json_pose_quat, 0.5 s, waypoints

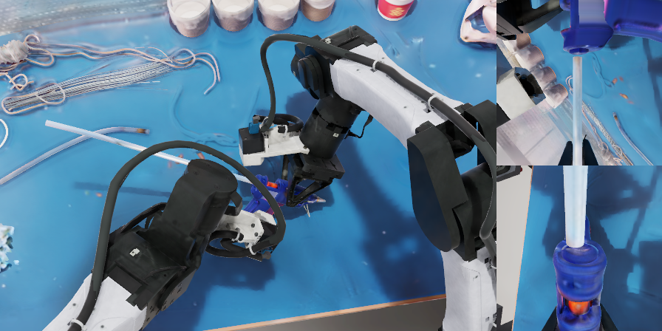R 279 -62 74, -46 48 -75, 87 10 -48, 25. L 298 50 156, 71 -23 -67, -47 56 -69, 6. Camera 11 24 904, 36 -3 -93, -15 -99 -2
{"right": {"position": [0.279, -0.062, 0.074], "rotation": [0.356, -0.671, -0.650, -0.002], "gripper": 0.025}, "left": {"position": [0.298, 0.050, 0.156], "rotation": [0.301, -0.381, 0.829, -0.276], "gripper": 0.006}}

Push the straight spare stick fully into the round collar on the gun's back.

{"right": {"rotation": [0.359, -0.671, -0.649, -0.003], "gripper": 0.000}, "left": {"position": [0.297, 0.046, 0.151], "rotation": [0.296, -0.385, 0.830, -0.273], "gripper": 0.000}}
